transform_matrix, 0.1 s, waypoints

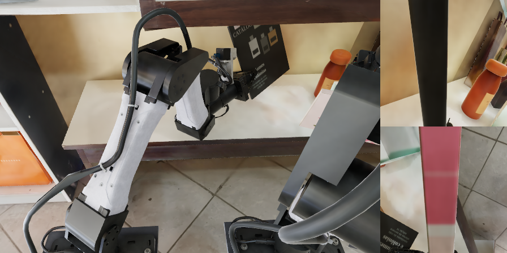R 188 -310 216, 37 -14 -92, -84 36 -40, 11. L 442 -188 110, 60 -79 14, -76 -51 40, 7. Camera -176 14 550, 69 -3 -72, -5 -100 -1
right matrix: -0.389 -0.844 0.369 0.188 -0.921 0.361 -0.144 -0.310 -0.012 -0.396 -0.918 0.216; gripper: 0.011
left matrix: 0.244 -0.762 0.600 0.442 0.348 -0.508 -0.788 -0.188 0.905 0.401 0.141 0.110; gripper: 0.007

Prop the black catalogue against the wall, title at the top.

right matrix: -0.386 -0.845 0.369 0.188 -0.923 0.358 -0.144 -0.310 -0.011 -0.396 -0.918 0.216; gripper: 0.000
left matrix: 0.260 -0.914 0.312 0.466 0.240 -0.252 -0.937 -0.194 0.935 0.319 0.154 0.104; gripper: 0.000
